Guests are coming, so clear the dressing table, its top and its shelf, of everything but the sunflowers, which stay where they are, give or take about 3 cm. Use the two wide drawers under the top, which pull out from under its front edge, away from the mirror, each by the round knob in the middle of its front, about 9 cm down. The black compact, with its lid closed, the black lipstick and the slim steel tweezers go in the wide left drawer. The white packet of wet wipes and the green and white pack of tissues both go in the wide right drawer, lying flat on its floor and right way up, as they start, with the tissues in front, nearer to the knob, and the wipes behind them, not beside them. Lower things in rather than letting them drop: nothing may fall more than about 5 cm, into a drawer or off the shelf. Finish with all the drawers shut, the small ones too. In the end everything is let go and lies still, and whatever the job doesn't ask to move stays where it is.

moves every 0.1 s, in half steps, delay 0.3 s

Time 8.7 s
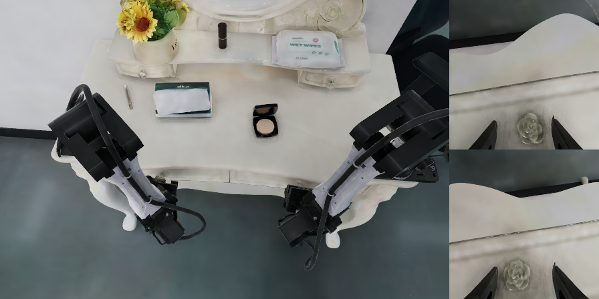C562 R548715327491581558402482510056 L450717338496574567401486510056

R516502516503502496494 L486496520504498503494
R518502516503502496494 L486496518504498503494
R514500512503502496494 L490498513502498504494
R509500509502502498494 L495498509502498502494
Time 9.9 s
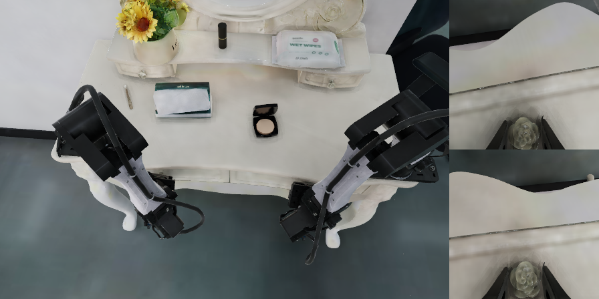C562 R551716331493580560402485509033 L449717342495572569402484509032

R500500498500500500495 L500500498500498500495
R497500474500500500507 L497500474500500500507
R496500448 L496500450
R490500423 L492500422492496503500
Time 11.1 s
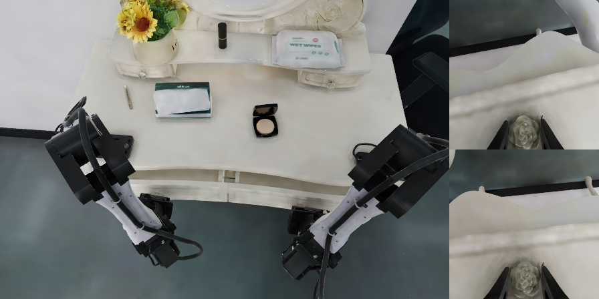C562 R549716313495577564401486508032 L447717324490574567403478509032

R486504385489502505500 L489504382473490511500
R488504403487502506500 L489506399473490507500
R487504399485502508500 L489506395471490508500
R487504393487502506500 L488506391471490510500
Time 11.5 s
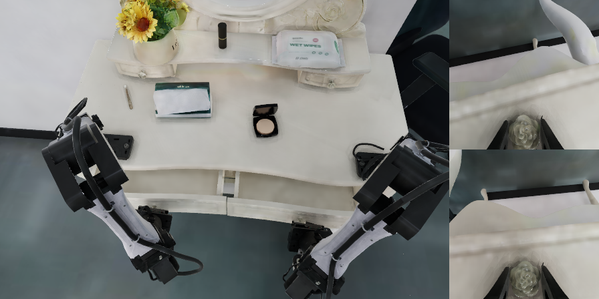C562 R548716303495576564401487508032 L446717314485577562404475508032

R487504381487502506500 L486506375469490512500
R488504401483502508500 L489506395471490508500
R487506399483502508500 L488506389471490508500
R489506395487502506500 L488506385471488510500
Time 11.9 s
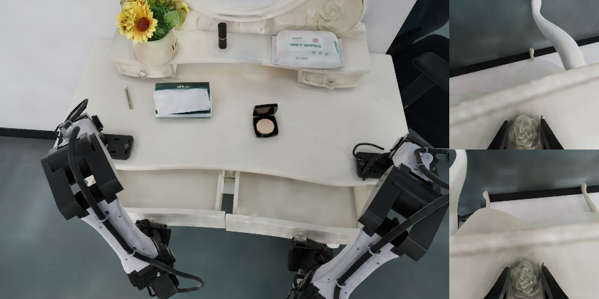C562 R547716292496576565401488508032 L445717303480580557405471508031

R487506381487502508500 L486506373469488512500
R486506375483502508500 L486504369471490510500
R487506377483502508500 L485504367474490505500
R491506408485502508500 L489504397478492503500
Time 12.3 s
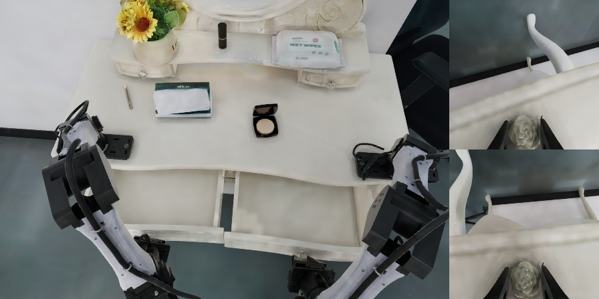C562 R546716280496576565401488508032 L443717292475582552406467508031

R492506438485502508500 L491504425478492503500
R495506462487502508500 L494504450482492502500
R497506472491502507500 L495504460486494502500
R497506474491502507522 L495504460486494502522
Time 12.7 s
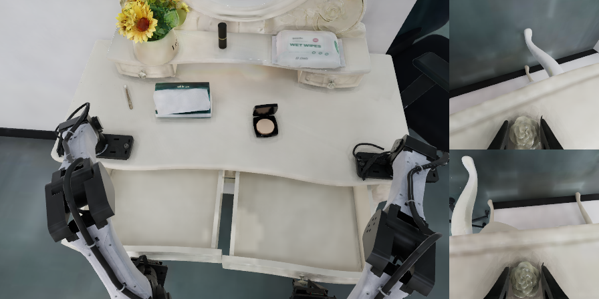C562 R544716267496577563401488508032 L442717280472584547407465508031

R497506474491502507522 L495504460486494502522
R502502484494502503511 L493504475492496501512
R507502493 L492504497
R506502497 L496504502
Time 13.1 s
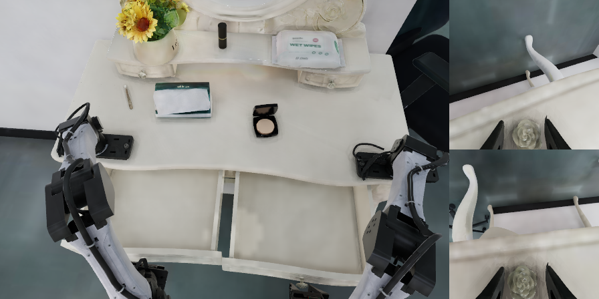C562 R543716264494580560401486509047 L442718275472587541407465508047

R504502500 L500504504
R502474500 L502472504502500498500
R500446502498500500500 L505440505500498496500
R500422504483504506500 L511414507494484487500
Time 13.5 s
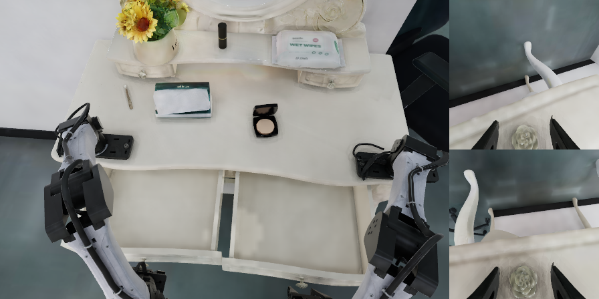C562 R544717263493581559402485510053 L441718273470587539407465508053

R499402504467508510500 L522394501485472476500
R494388503455512514500 L529384504482464468500
R495390505453514514500 L532392512484458468500
R499408520455518512500 L536404530488454469500
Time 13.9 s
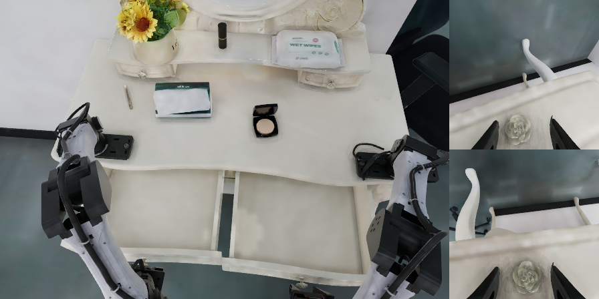C562 R545714264494582557402485511053 L441713274470587539406466504053

R504420530459518507500 L537412542490452469500
R510426533463520507500 L545420555490454469500
R514430531465522506500 L549426566490458471500
R515440526470520504500 L544440565495464476500
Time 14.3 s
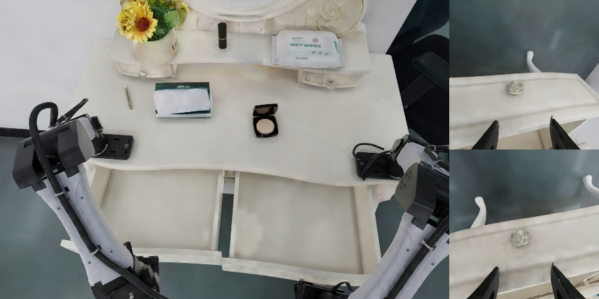C562 R545700262488593534404480521053 L444697274476594524403478488053

R520450530474522501500 L545448573496468480500
R522456532476524501500 L544456577496470482500
R527456535476526501500 L549454587496470482500
R520462528480522502500 L539462568496480482500
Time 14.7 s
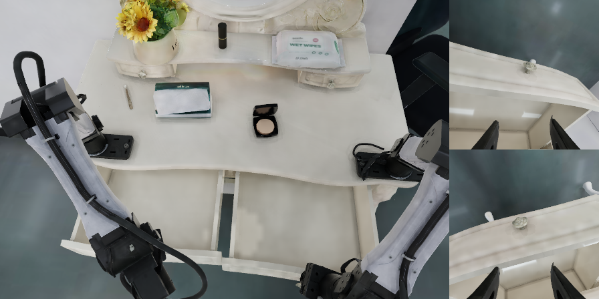C562 R547691265487597519407482533053 L450687281483598513406488468053

R522464530482524500500 L537462568496480482500
R529468535482526500500 L538464576496478484500
R535466540480530500500 L543458587496474482500
R526468531482524500500 L535464570496480484500
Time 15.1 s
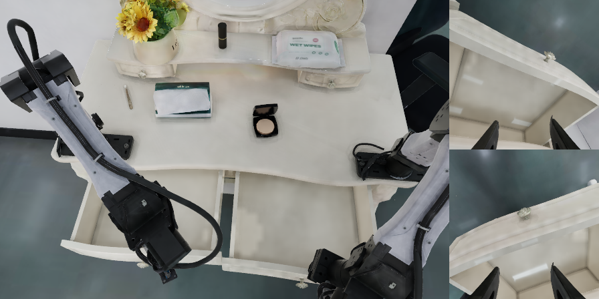C562 R550686268488599511411485543053 L457682291487599507411491455053

R524470529482526500495 L533466568498482484500
R529474535482528498495 L533468574498480484500
R537470542482530498500 L541464588496476482500
R526472531484524500500 L531468571498484484500
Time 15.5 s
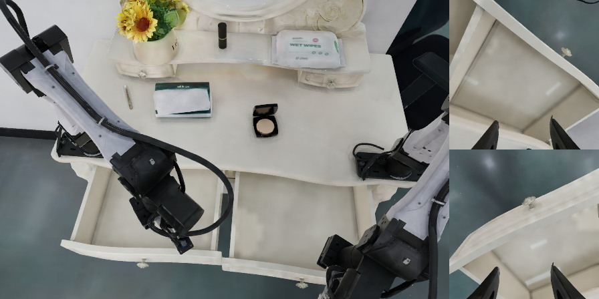C562 R555683272489599504416489554052 L463676301491600502418494443053

R526474529482526500500 L531470571500484486500
R531478534482528498500 L533474574502482486500
R537474540482530498500 L541472586502478484500
R526476531484526500500 L531474571502484486500
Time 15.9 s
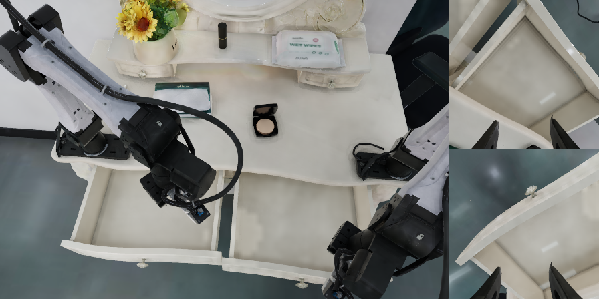C562 R560680276490599498423494564049 L470672310497600497426496433053

R515486520490518499500 L535476568504484485500
R508494517496510499500 L541478571506482485500
R506498517498506498500 L552472580506478481500
R504498518 L546472563506484483500
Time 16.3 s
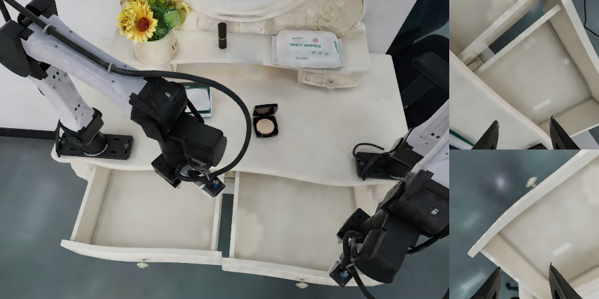C562 R564676279490599492431499572049 L476669320502600496436498424053

R504498518 L552472560508482481500
R504498518 L559474565510480483500
R501496512 L568478578514474482500
R501496508 L550486560512480486500
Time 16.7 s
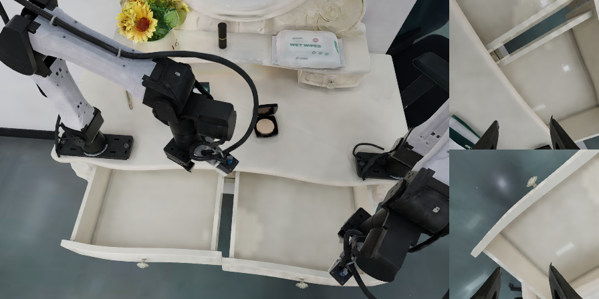C562 R565676279490599491432500574049 L482667330506600497446501416053

R501498506 L550492560515478488495
L557492565517474488495
L570492576519468488500
L570494580521466487500
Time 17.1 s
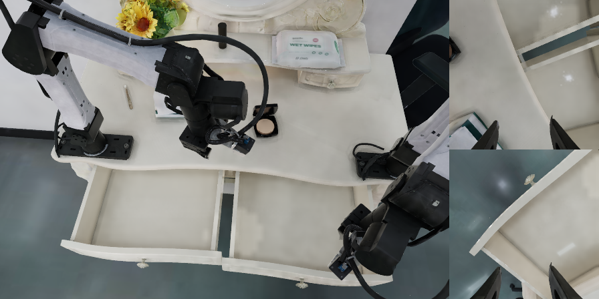C562 R565676281490599490433501575049 L491666338513599501455506411052

L570494580521466487500
L569494582521466487500
L569492582523464487495
L569492582523464487495
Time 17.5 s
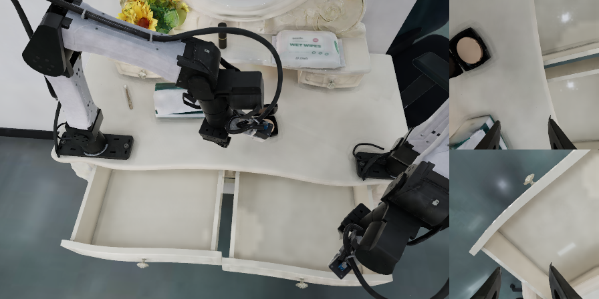C562 R565676281490599490434501575049 L502666346516598508469513406049

L564490579523466487500
L544490565519472490500
L537488558517476490500
L535486554515478490500
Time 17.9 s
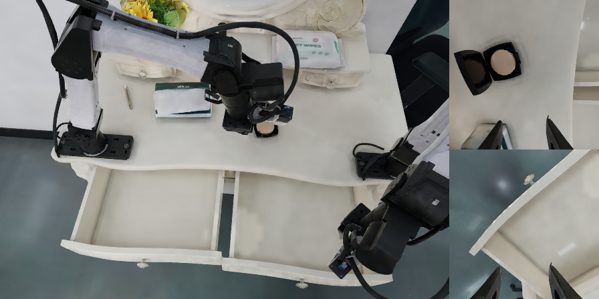C562 R565676281490599490434501575049 L513667356519597518485521403044

L533488554515480492500
L527490551515480494500
L522490544513484494500
L515490540512486497500
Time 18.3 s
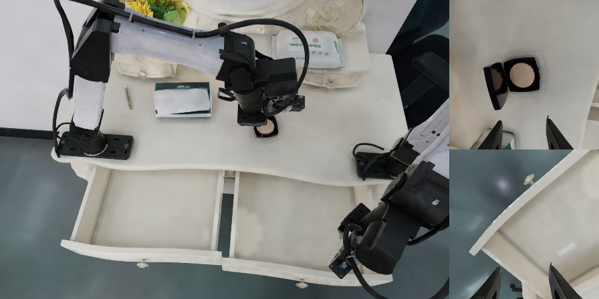C562 R565676281490599490434501575049 L520667362520595524495526404044

L511488539512486497500
L511488539512486497500
L509490539512488497500
L509490539512488497500
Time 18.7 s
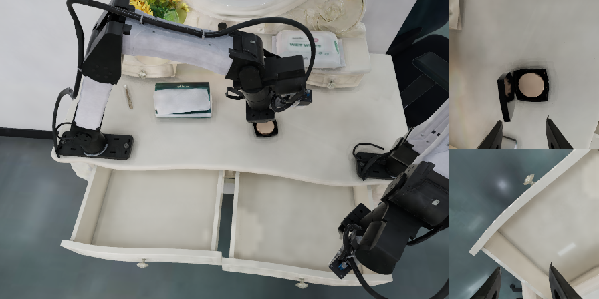C562 R565676281490599490434501575049 L524668365521594528502528404044

L504490536510490499500
L502490530510492499500
L499490526510494499500
L497488527510494499500
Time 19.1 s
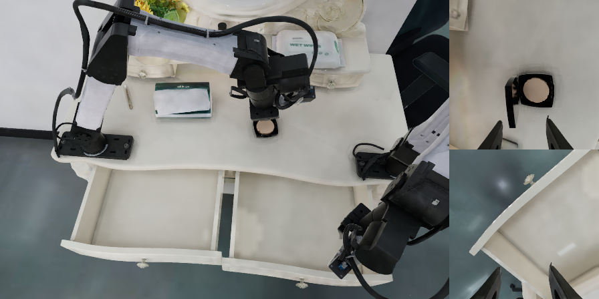C562 R565676281490599490434501575049 L526668367521593530505530405044

L497490525508494499500
L497490525508494499500
L499490520508496499500
L498492514506498499500
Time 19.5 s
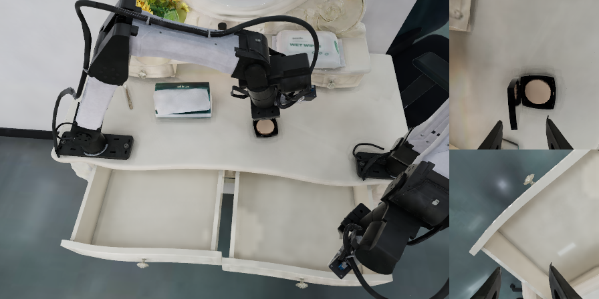C562 R565676281490599490434501575049 L527668368521593531506530405044

L499494506
L499496504
L500496502
L500496500
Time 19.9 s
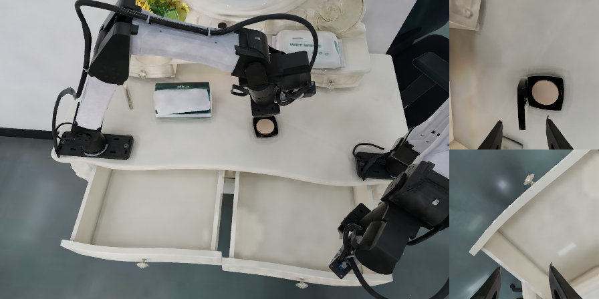C562 R565676281490599490434501575049 L526667370520592534508533406044

hold
hold
hold
L500496498
L500496498
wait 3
L504512501498500500500
L507528507496498499500
L505540511
L498554512
L485568508495500511500
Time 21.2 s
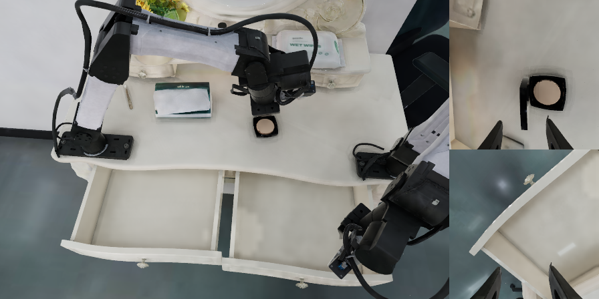C562 R565676281490599490434501575048 L527667371521591535509534406044

L485572506495502511500
L486562502495502511500
L484556498496502513500
L485548496495502511500
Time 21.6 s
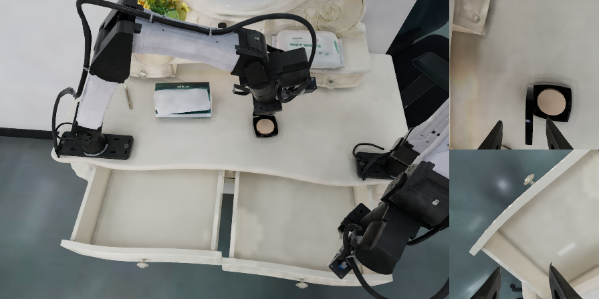C562 R565676281490599490434501575048 L529669374524590535512533406044

L485546496497502510500
L485546496497502510460
L485544496497502510460
L487536496497502510481
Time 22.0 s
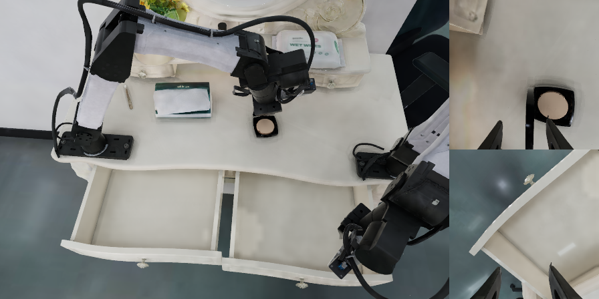C562 R565676281490599490434501575048 L529671374524591535512533406044

L490532497497502508491
L490530497497500508491
L488530498497500508491
L489532491511500509491
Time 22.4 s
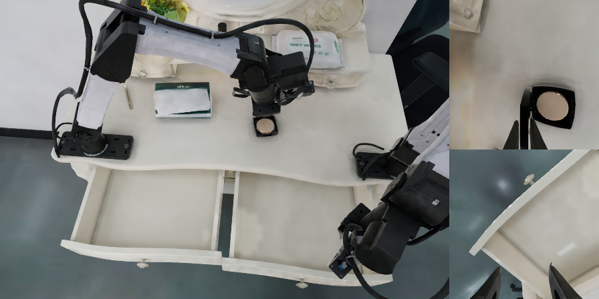C562 R565676281490599490434501575048 L528672374523591535511533406010

L490534485526500511491
L490536483538498513491
L490536481544498513491
L488536485546494510491
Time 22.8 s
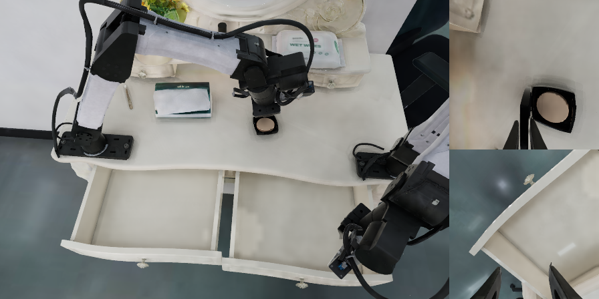C562 R565676281490599490434501575048 L528673375523590537511535407010

L488538487546494510491
L489538489546492510491
L489538489545494508491
L493532493527494505491
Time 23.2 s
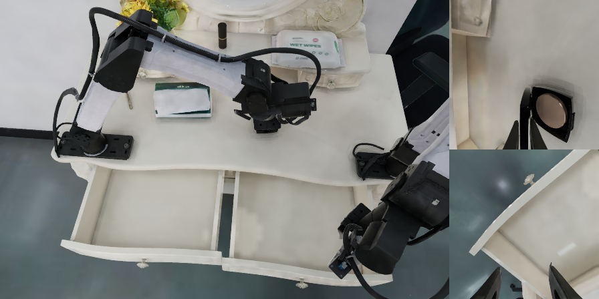C562 R565676281490599490434501575048 L529674371522579557508557418010

L491528493525494505491
L493522493525494503491
L499520488522494501491
L502516486524496499491
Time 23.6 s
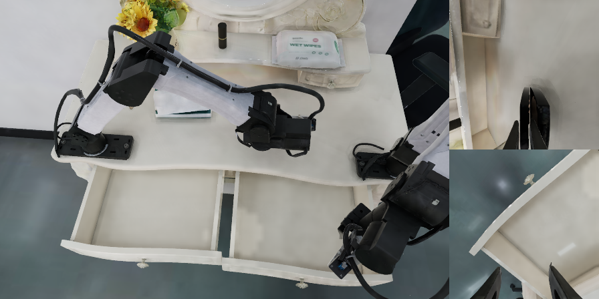C562 R565676281490599490434501575048 L528677369519564574505575434010

L504516483526496497491
L504516485522496497491
L505512489511496495491
L505508491501498492491
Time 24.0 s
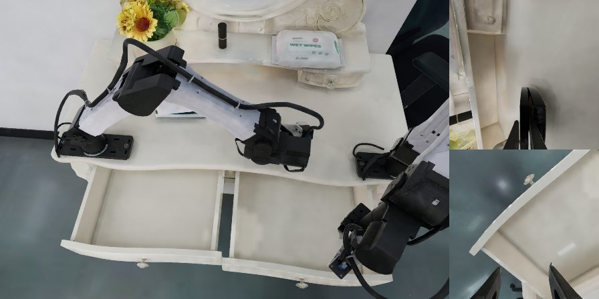C562 R565676281490599490434501575048 L527679369516551584503585448010

L507506489495498493491
L503506490493498495491
L505506489493498495491
L503506490493498495491
